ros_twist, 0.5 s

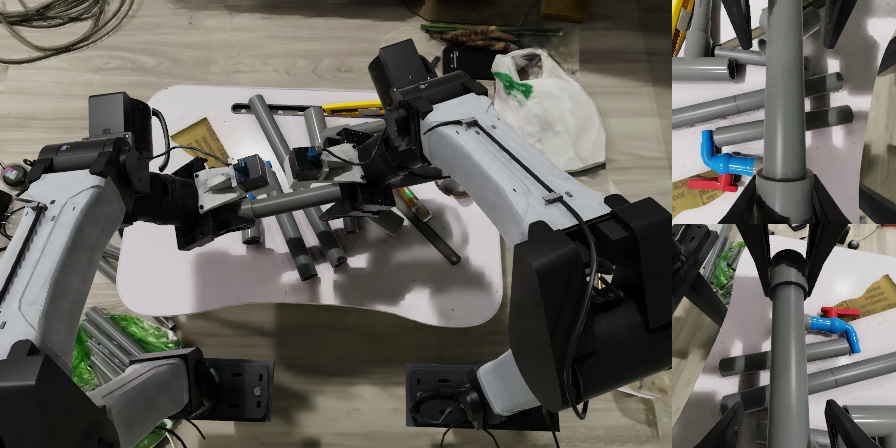R 260 28 116, -19 68 -71, 96 26 -1, 58. L 235 137 111, 13 -56 -82, -97 -25 2, 34. Camera 53 -5 734, 26 2 -96, 3 -100 -2

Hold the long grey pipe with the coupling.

right_twist: {linear: {x: -0.001, y: 0.001, z: 0.001}, angular: {x: 0.00, y: 0.00, z: 0.00}}
right_gripper: {position: 0.058}
left_twist: {linear: {x: 0.000, y: 0.000, z: 0.000}, angular: {x: 0.00, y: 0.00, z: 0.00}}
left_gripper: {position: 0.000}
